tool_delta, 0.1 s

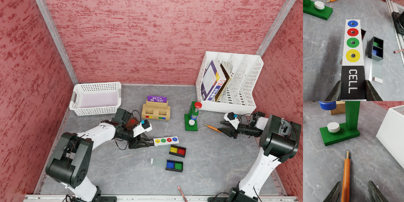R 426 847 524, -73 51 46, 49 -7 87, 47. L -5 790 392, 81 58 -3, 13 -24 -96, 38. Camera 884, 2 77 64, 100 -2 0

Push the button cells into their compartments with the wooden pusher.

R490488510503501506501 L500500500500500500462
